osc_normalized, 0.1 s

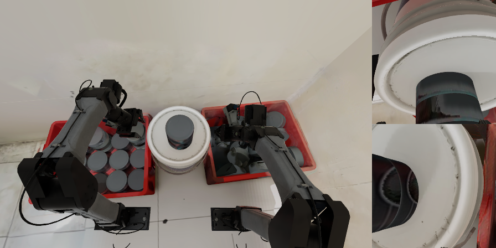R 335 -152 497, 36 53 -77, 20 -85 -49, 11. L 336 174 514, 1 -40 -92, 99 -12 7, 68. Camera 75 -7 1124, 43 -1 -90, 1 -100 2

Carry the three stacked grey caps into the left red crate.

[0.016, 0.026, -0.039, 0.000, 0.000, 0.000, 0.77, 0.022, -0.044, -0.070, -0.007, 0.006, 0.006, -0.48]
